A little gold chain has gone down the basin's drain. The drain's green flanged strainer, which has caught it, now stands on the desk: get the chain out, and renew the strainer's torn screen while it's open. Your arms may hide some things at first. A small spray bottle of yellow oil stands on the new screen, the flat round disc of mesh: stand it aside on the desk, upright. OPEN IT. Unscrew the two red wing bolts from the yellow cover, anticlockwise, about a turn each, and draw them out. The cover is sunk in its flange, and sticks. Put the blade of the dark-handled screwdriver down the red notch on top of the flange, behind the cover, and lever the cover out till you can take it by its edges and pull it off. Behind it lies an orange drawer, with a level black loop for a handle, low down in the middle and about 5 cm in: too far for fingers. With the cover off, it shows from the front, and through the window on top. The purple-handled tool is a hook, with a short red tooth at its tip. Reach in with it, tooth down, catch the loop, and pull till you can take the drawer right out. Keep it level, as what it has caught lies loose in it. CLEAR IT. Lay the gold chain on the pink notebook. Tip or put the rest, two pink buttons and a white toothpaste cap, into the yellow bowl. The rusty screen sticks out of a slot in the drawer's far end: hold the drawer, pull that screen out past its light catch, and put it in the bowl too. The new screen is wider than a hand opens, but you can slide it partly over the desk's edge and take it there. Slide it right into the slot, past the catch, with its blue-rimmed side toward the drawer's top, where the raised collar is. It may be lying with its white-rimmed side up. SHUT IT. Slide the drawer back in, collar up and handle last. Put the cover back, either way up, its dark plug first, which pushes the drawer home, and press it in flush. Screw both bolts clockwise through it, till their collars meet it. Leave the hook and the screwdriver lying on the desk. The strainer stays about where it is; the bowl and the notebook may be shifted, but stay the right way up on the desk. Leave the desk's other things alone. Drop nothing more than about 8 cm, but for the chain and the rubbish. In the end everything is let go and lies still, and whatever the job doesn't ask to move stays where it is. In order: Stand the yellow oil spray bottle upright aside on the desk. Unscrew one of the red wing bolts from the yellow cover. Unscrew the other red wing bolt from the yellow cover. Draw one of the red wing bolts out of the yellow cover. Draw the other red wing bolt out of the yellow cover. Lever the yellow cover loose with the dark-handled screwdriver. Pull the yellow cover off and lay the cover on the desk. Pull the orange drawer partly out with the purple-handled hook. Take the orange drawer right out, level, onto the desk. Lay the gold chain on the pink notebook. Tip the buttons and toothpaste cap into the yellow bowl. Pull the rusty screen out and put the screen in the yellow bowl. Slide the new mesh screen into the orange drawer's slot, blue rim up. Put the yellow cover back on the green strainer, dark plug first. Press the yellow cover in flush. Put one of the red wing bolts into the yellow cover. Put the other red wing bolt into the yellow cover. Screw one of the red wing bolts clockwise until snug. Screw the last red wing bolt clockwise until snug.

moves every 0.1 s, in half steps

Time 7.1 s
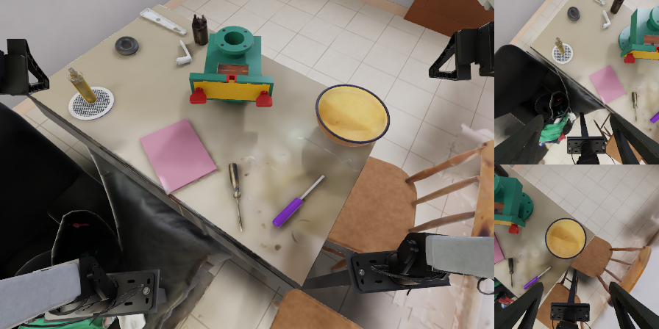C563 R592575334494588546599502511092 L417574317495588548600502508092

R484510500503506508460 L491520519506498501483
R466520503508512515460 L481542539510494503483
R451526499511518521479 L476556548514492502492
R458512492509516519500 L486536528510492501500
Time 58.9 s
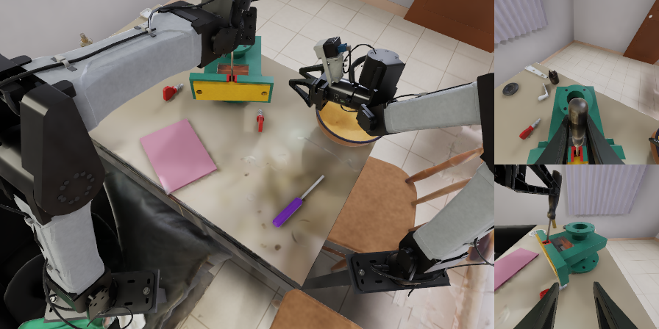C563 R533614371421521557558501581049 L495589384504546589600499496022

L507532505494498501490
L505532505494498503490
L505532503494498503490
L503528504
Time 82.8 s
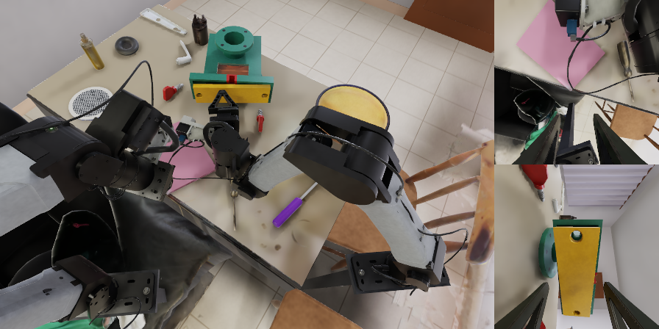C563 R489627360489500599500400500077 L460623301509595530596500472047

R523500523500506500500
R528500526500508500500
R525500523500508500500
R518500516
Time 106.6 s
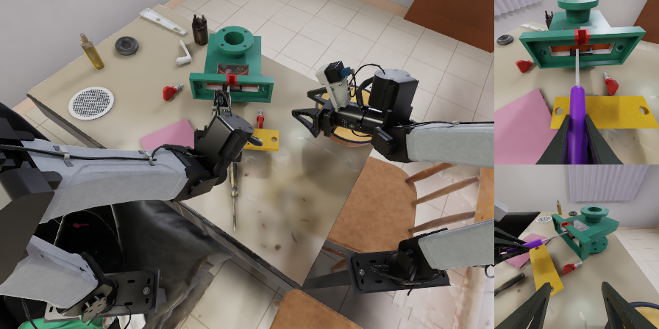C563 R536617352424534555559501581072 L490629338503555584600503494021

L497512424
L498510426
L496506440
L495502452
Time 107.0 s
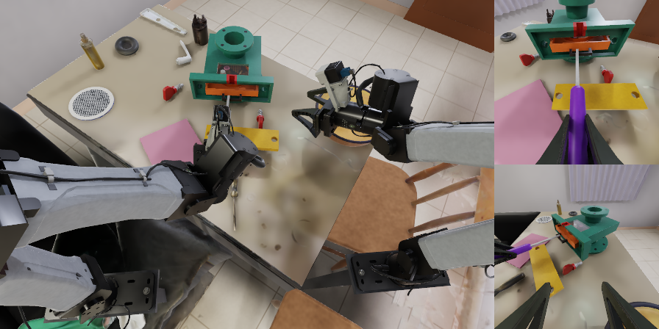C563 R536617352424534555559501581072 L491629330503554584600503495021

L498482474497500494490
L501460492499500492490
L506458499499500492490
L515458504501502492490
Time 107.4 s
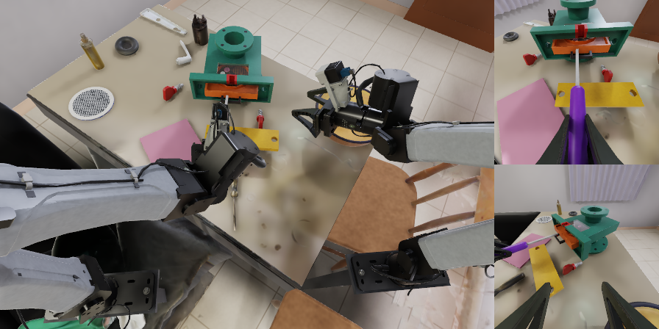C563 R536617352424534555559501581072 L490627329502555583600503495021

L514468500501504492490
L510478497499504492490
L507482495499504494490
L507482495501504494490
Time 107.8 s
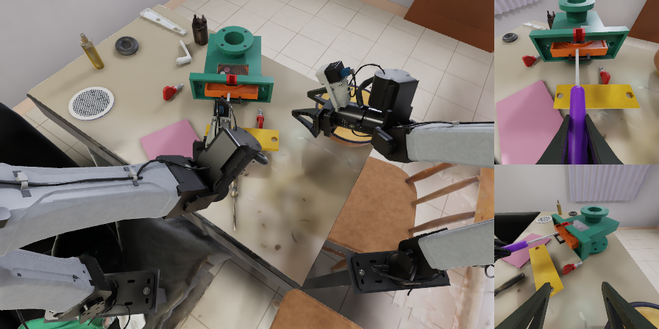C563 R536617352424534555559501581072 L491626329503556583600503495021

L508482497501502494490
L505482495501502494490
L505484495501502494490
L506490497
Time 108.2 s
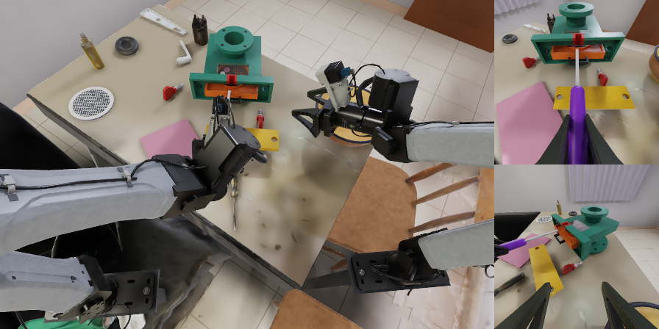C563 R536617352424534555559501581072 L491623329504555584600501494021

L504498497
L504502497
hold
hold
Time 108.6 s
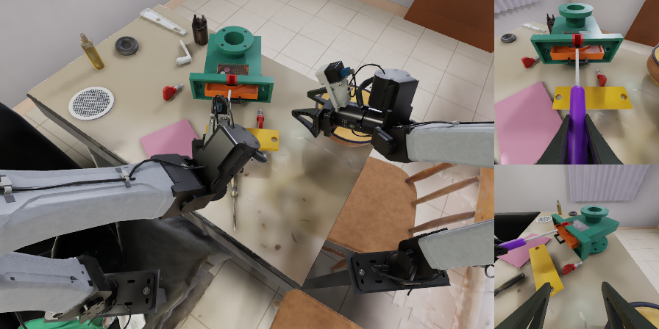C563 R536617352424534555559501581072 L492623329505555583600500494021

L479498479498498502490
L458496457497496505490
L441494442498494502490
L446506449499494504490
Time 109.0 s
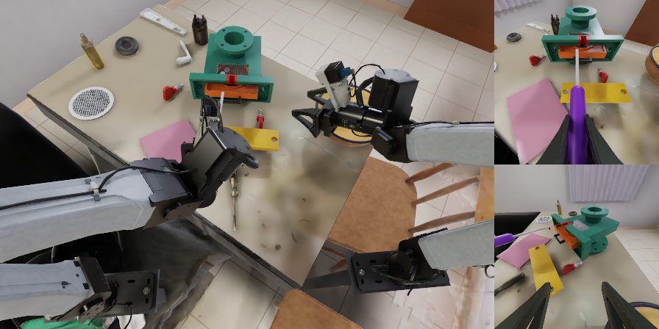C563 R536617352424534555559501581072 L487619324505556583600499495021

L432518473499494504490
L417522495499494504490
L405522501499496504490
L406520507497500506490
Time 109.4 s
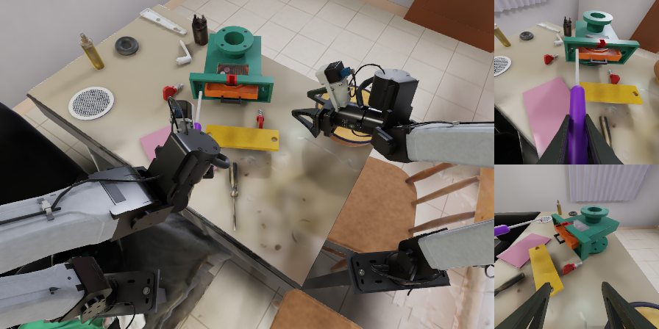C563 R536617352424534555559501581072 L475618323502554584600495500021

L410526508495504509490
L414530508495508511490
L440532502494510513490
R484498500498512500500 L442534504494512513490
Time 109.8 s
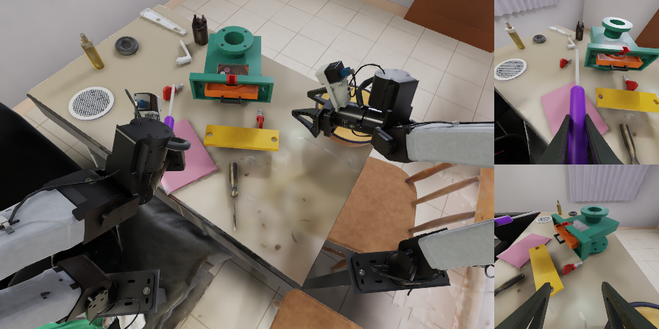C563 R535617352424534555559500581072 L461617327500553585600495503021

R467496498498522498500 L437534511493510511490
R457498498494530499500 L423536513493510511490
R478498501494528499500 L452534505491512509490
R483492508494534501500 L466536517491514509490
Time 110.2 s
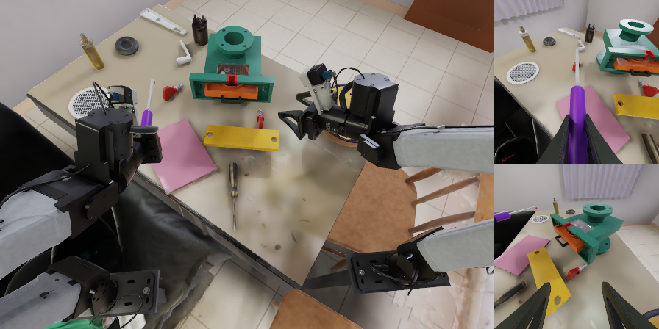C563 R528618351430537560565501576072 L449617331498552585600497505021

R477488507494540501500 L466538533493514507490
R464484505494540503500 L456542545491512507490
R467482509496544503500 L463542554489512508490
R474486514494546501500 L475528568493514505490
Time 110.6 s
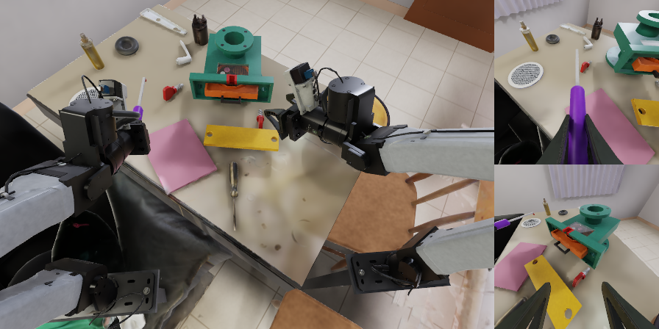C563 R520616350439539569576501566072 L440622338497555584600499505021

R473494512492546501500 L481516579499512504490
R488500514494540501500 L488512558499512504490
R489500510496540501500 L488518556496510503490
R487504508494540497500 L483518567498508502490
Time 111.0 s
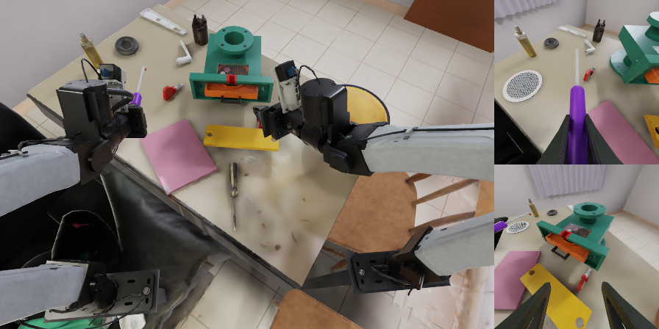C563 R515617350452543577585501552072 L437623349498555584600499503021

R476502503494540497500 L475518580498506502490
R485498506498534498500 L482520559498506502490
R489496506500536500500 L482520559498508502490
R488498502497540496500 L479520566498508502490
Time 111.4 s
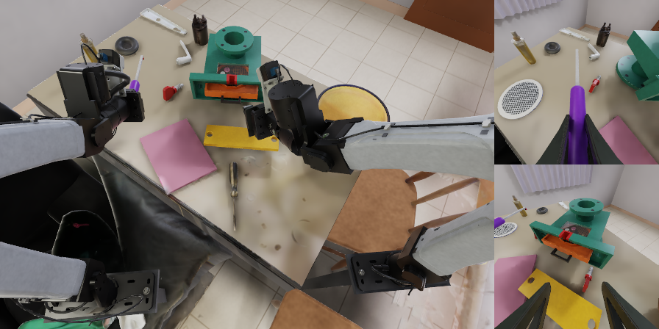C563 R510617350465547581592499540072 L433624361498555584600499502021

R479498497497542496500 L473522579498506502490
R486492500502534500500 L480520559498506502490
R488488504504536501500 L482522559498506502490
R486490502504538497500 L479524568498506502490
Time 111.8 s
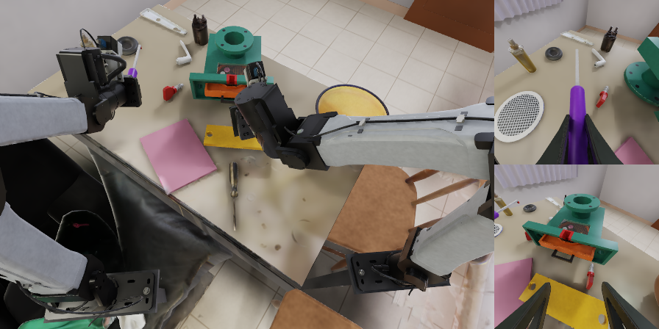C563 R505618349480550584596495526072 L429625372499554584600500502021

R473488498504540497500 L473530579498506500490
R482488499506534501500 L479532553496506501490
R482484504507536505500 L487542552494506501490
R479486507505538505500 L492548562494506501490
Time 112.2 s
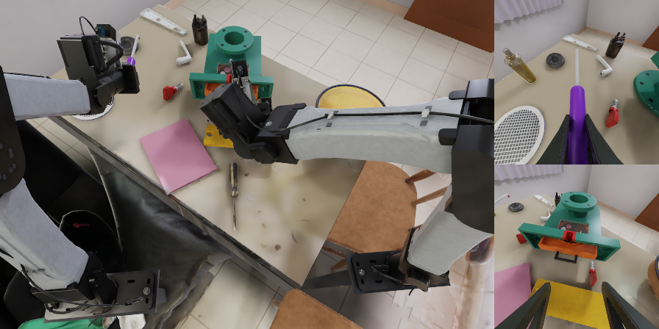C563 R501617349495552585599490512072 L426626383499553585600499502021

R465488507505540507500 L492556576494506501490
R474488504507530509500 L492554547494504501490
R481504521508522517500 L494562543494504501490
R487516536507514519500 L496566547
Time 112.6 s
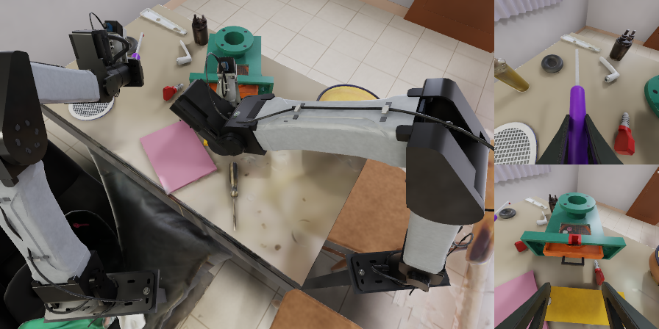C563 R494617350502552586600495500072 L425631393499554584600499501021

R486528544502510516500 L498570555
R497528537499506508500 L499562536
R504518526499506506500 L501560518
R506506511 L501556508
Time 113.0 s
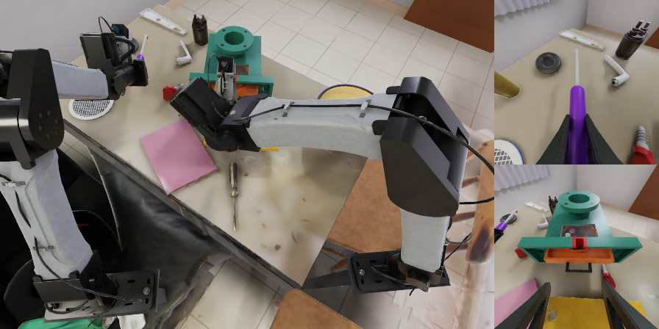C563 R493620354502551586600499498072 L425638399499554584600499501021

R503504508 L503560504
R505502507 L502564500
R505504507 L502560498494504501490
R505504507 L504556497494504501490
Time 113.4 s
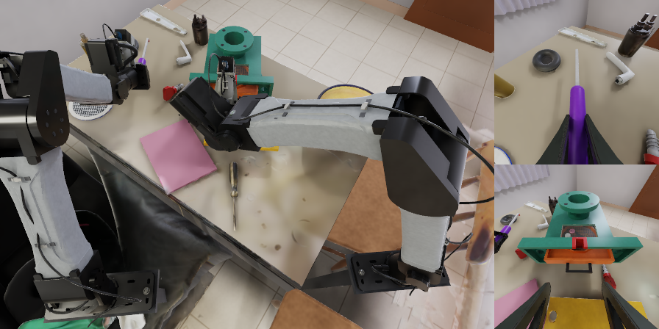C563 R493620355502551586600500498072 L425642400499554584600499501021

R505504505 L504554497
R503502504 L503554495
L503552495
L503548494496504501490
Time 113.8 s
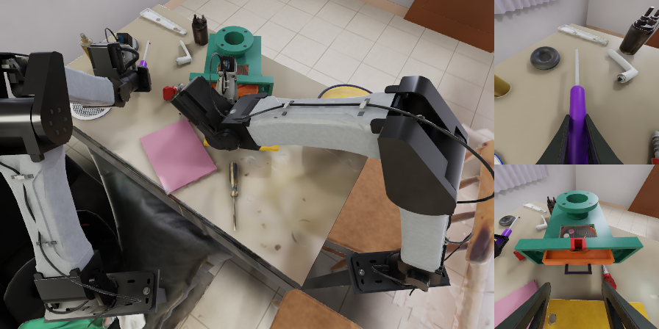C563 R493621355502551586600501497072 L425644400499553584600499501021

L503548494494504501490
L503546492494504501490
L503546492492504501490
L503544492494504501490
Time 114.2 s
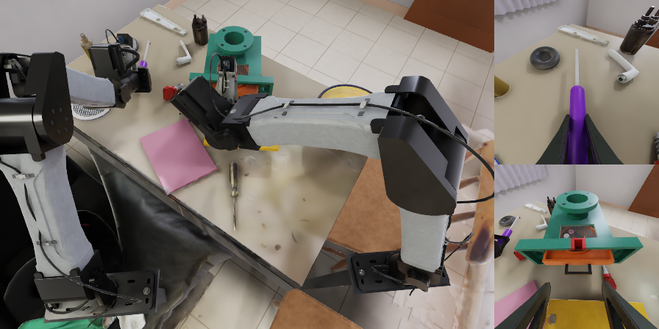C563 R493621355502551586600501497072 L425645400499553585600499501021

L503542492494504501490
L503544492494504501490
L503540490492504501490
L503524492496502501530
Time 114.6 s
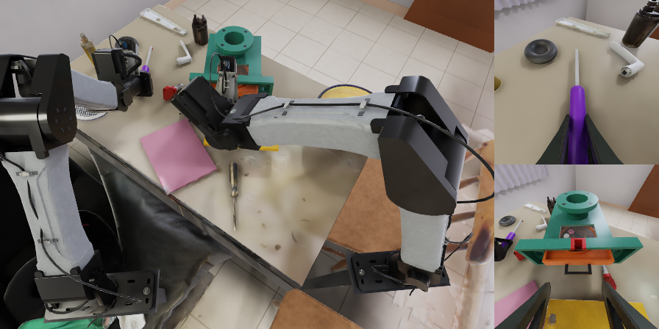C563 R493621355502551586600501497072 L425649400500555584600500500024

L501510494498502500530
L499506496498500500522
L499508494
L499508494
L499508494
L499508494
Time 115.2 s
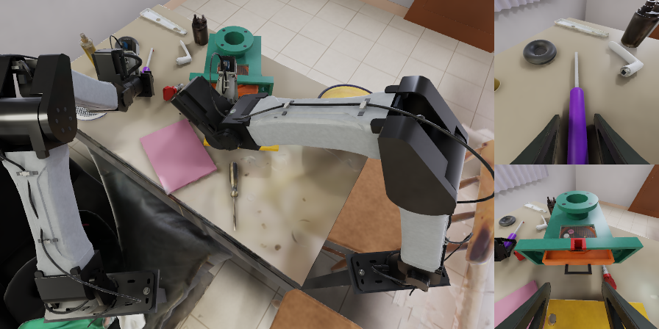C563 R493621355502551586600501497072 L425649400501555584600500499049

L499508494
L499504496
hold
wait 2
R498512512498498502500 L494478487
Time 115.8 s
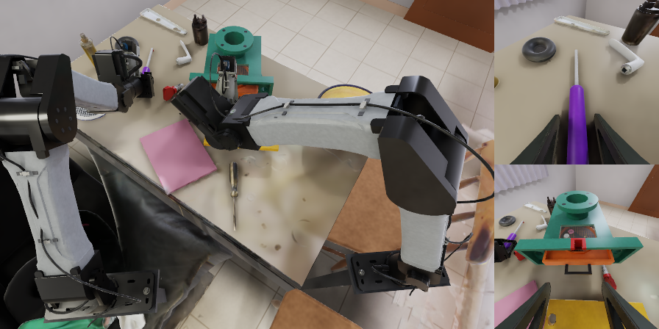C563 R493621356502551586600501497072 L425650399501555583600500499049

R495522523 L491460479496498501500
R494526527496496503500 L487450476
R497528523496496499500 L490436489
R499520518496496499500 L492426503510500501500
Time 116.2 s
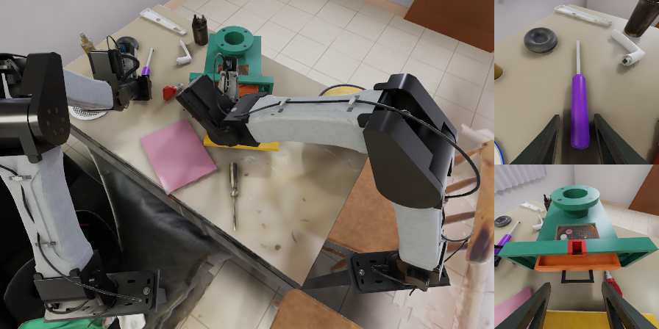C563 R494625360503552585600502495072 L424649395500561579600499500049

R500516516497496496500 L498418512514500500500
R500512514 L500418514514500500500
R499512510 L500424514514500500500
R497508506 L500428516514500502500
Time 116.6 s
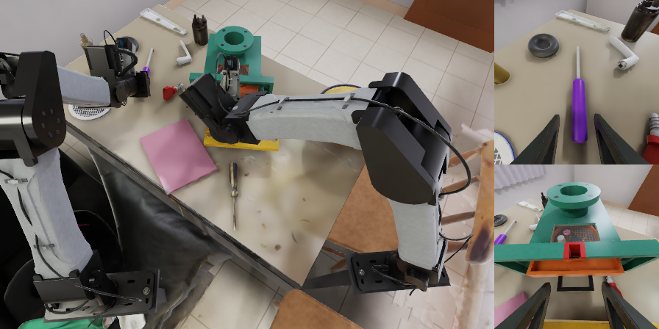C563 R494626362503552585600501495072 L424646395500560580600500500049

R497510506 L500432516514502502500
R495514509 L500434516514502500500
R497516508 L500434516514500500500
R497512508 L500434516514500500500
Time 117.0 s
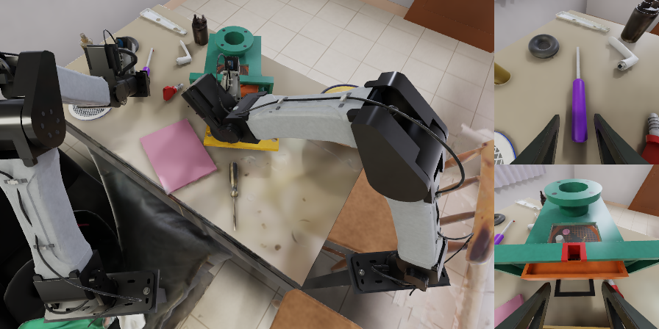C563 R495628364503552585600501496072 L424645395500560580600500500049

R495508507 L500434516514500500500
R494504503 L500442514512502500500
R494502501 L500462512508502501500
R494502501 L501482510
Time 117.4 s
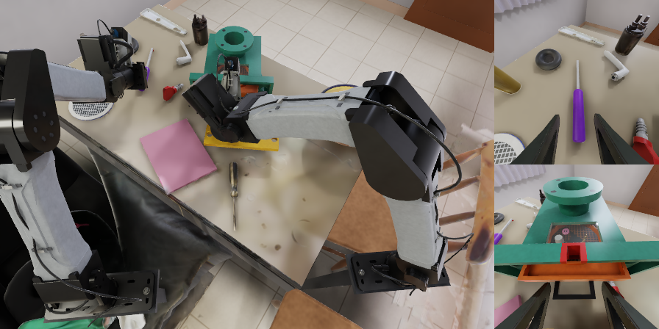C563 R495629364503552585600500496072 L424638396500556583600500500049

R494502501 L501494506
R494502501 L501498504
R496502501
hold
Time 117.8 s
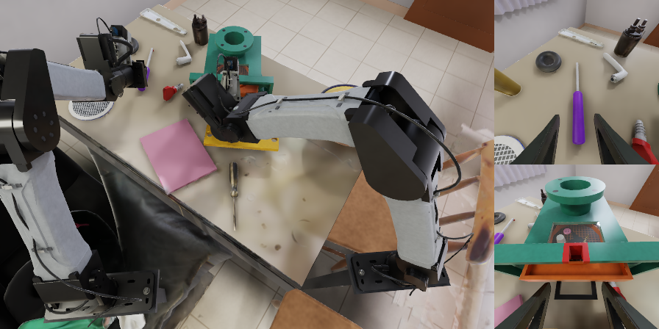C563 R494629364502553585600501497072 L424637397501555583600500500049

hold
R500500500500500498460
R500500500500500498460 L500504500
R500500500500500500460 L500504500
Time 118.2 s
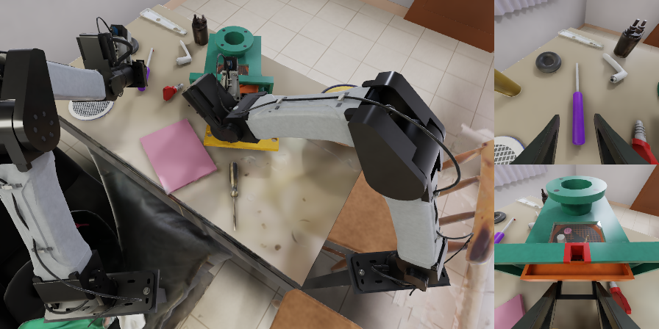C563 R494629364502553585600500497052 L424637397501555583600500499049

R500500500500500500460 L500504500
R500500500500500500460 L500504500
L498504500
L500504500
L500506498
L500506498
L500506498
L500506498
L500506498
L500506498
L500506498
L500504498
L500504498
L500504498
L500506498
R502494484502500498490 L496492472503506506480
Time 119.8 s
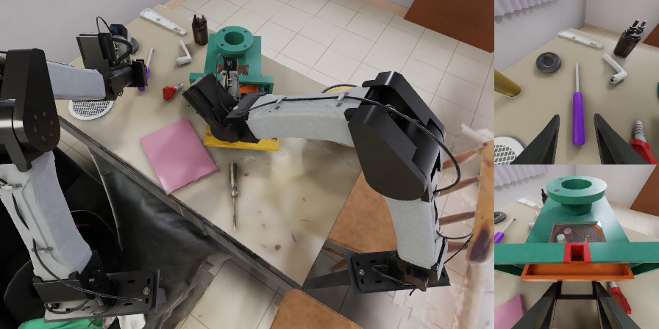C563 R494629364502553585600500497052 L424637397501555584600500499044

R502488469506500497490 L492478445508514513480
R504484459508498497490 L492470426508520517491
R509486448508498497490 L493446424513524518500
R507484436506498497490 L498434426515528520500
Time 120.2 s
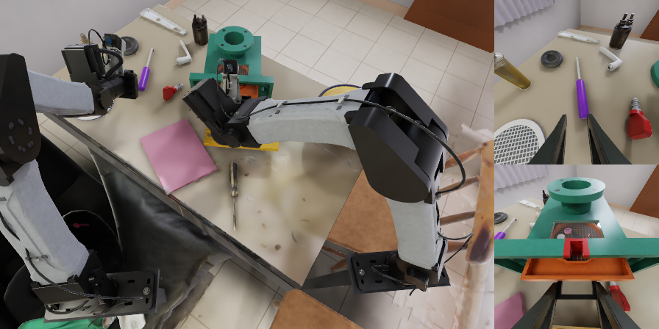C563 R494629362502551586600500498052 L422634386504553585599507491030

R507484434 L502442425513528520500
R508484428 L501448423513530520500
R511486418503500495490 L503452421513530522500
R512488415 L503454423513530520500
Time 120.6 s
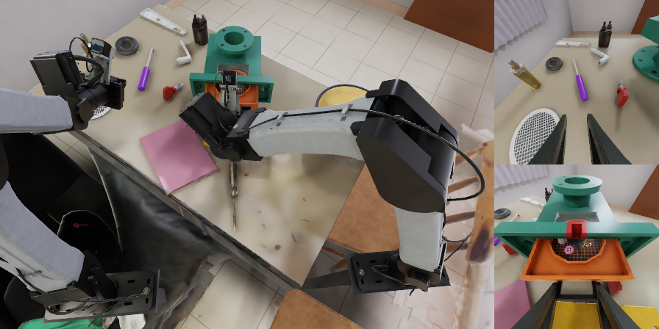C563 R494629354502550586600499499052 L420627374510548587596517480030

R512488415 L505452423515530522500
R511486418 L505452421515532522500
R511484420 L507458420513530520500
R512482410 L511472448510524515500
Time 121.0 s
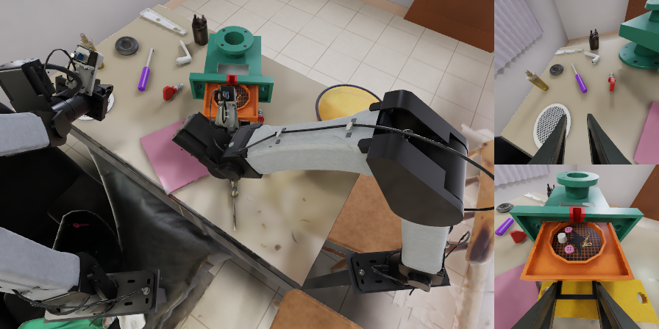C563 R494630344503551586600497499052 L418619363516543589591529470030

R513482403 L516488471505516507500
R510478416 L518504483500510502500
R509472422506492513490 L512506486498506500500
R514462427507486519490 L510504486
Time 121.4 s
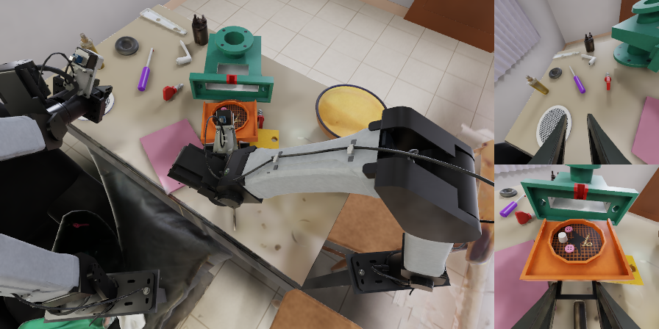C563 R495633330500553585600494504052 L419618361519542589589532466030

R530458441506476515490 L509504489
R537460459506466511490 L507500491
R551470473506458501490 L503500494
R555480474505452493490 L501500496
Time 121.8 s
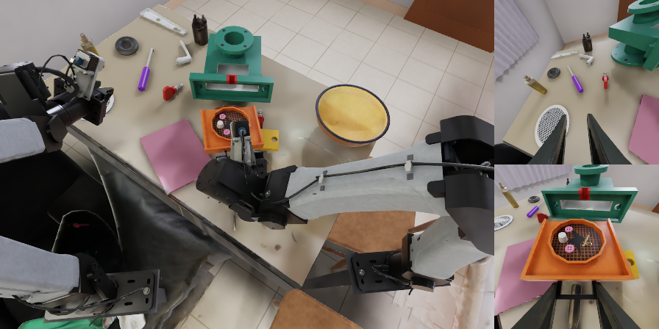C563 R499630324479551584598505521052 L420618360520542588588531465030

R559486476505450489490
R557488476505448489490
R551488473505446491490
R546490469505444493490
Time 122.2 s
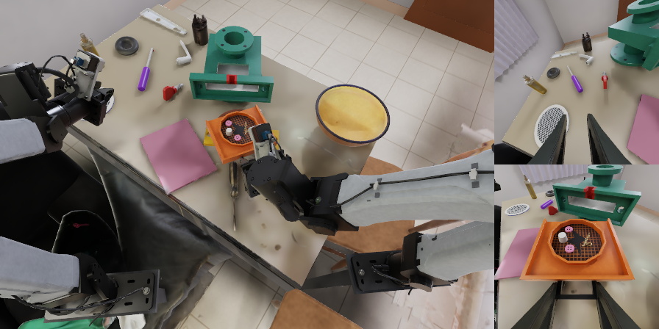C563 R508630321461551577590502544052 L420618360520542588588531465030

R544492466503442495490
R541492462503442495490
R537492461504440497490
R534490457504438501490
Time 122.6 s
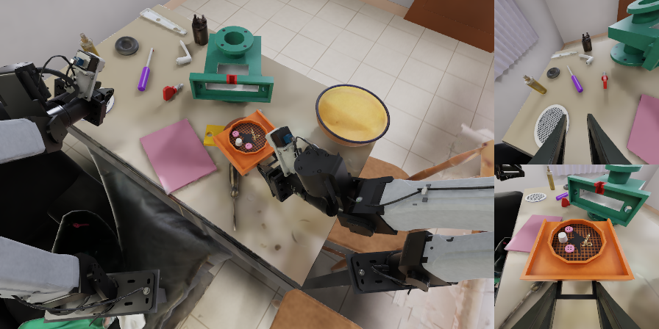C563 R518631319445552565576500565052 L420618360520542588588531465030

R532490455503436504490
R530490451503434504490
R529492446503432504490
R528494440503430506490
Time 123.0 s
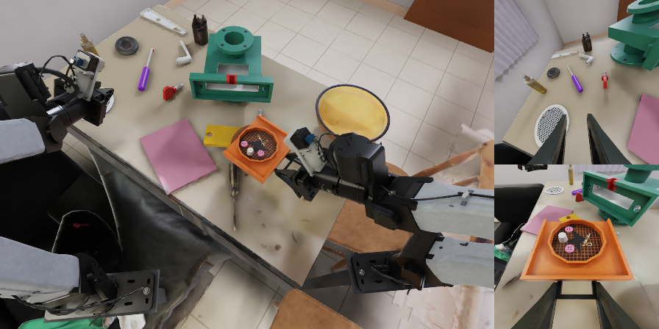C563 R526631317432554550559500581052 L420618360520542588588531465030

R526494438503428508490
R525490436505426509490
R525488434506426511490
R521480434508424513490
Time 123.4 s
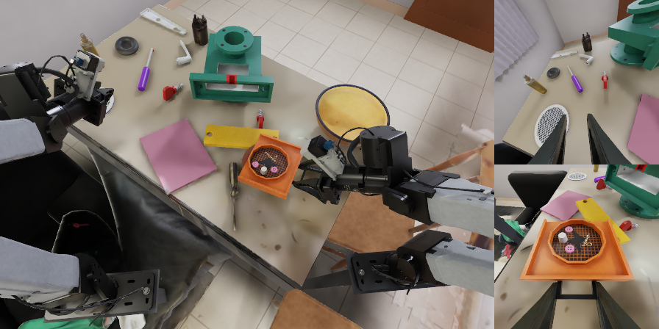C563 R536635311424559527537505593052 L420618360520542588588531465030

R518466443513424518490
R514456454519424522490
R509480462522432525490
R502502471526440527490
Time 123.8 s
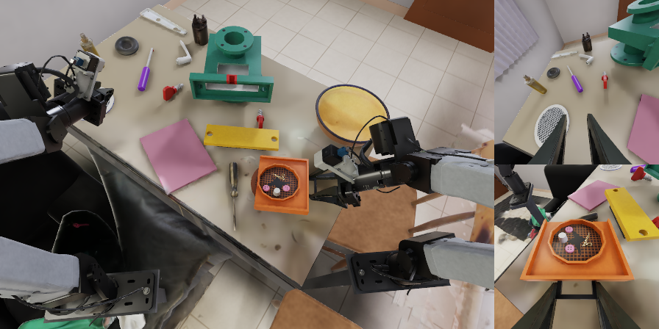C563 R542637305420559501509510599052 L420618360520542588588531465030

R495522478524458525490
R490526483519472524490
R486522486513484522490
R488524471501490518490
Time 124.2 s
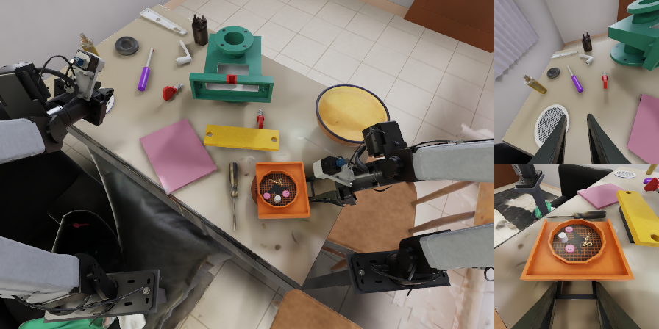C563 R542644307417556498496498600052 L420618360520543588588531465030

R491510467494492515490
R491506467492494515490
R490504471494494515490
R490506471492496515490
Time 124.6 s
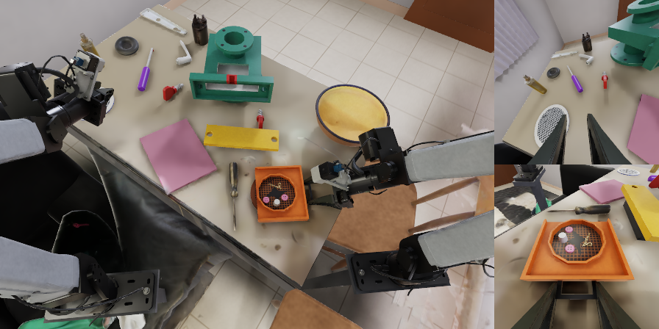C563 R542648307417556497494497600052 L420618360520543588588531465030

R492502469492496513490
R492502469492496513490
R494506469491496511490
R496508470491498509490
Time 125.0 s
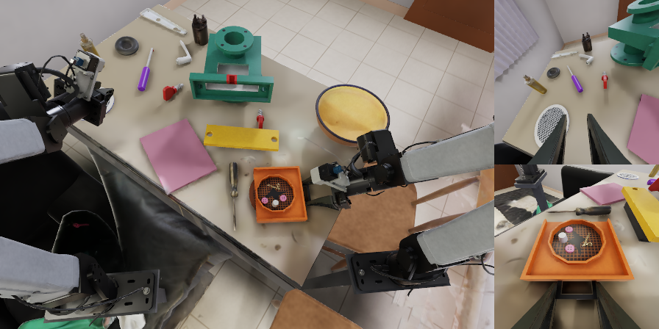C563 R541649307415553496494497600052 L420618360520543588588531465030

R498508470491498507490
R500512470490498503490
R502510469490498501490
R502510469490498499490
